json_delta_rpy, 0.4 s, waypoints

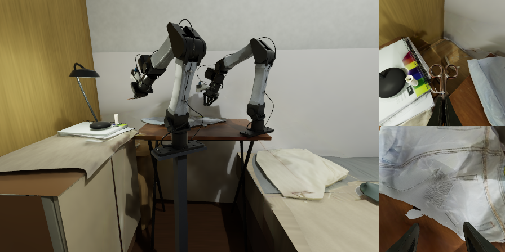R 309 -128 127, 26 30 -92, 57 -82 -11, 61. L 375 293 187, 79 20 -57, 25 -97 1, 6. Camera -584 529 262, 84 -49 -24, -51 -86 0

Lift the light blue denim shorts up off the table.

{"right": {"position": {"x": -4.2, "y": -42.3, "z": -6.3}, "rotation": {"roll": 1.4, "pitch": 6.4, "yaw": -17.4}, "grip": 0.67}, "left": {"position": {"x": 39.7, "y": 69.4, "z": 4.1}, "rotation": {"roll": 2.0, "pitch": -2.3, "yaw": 25.2}, "grip": 0.00}}
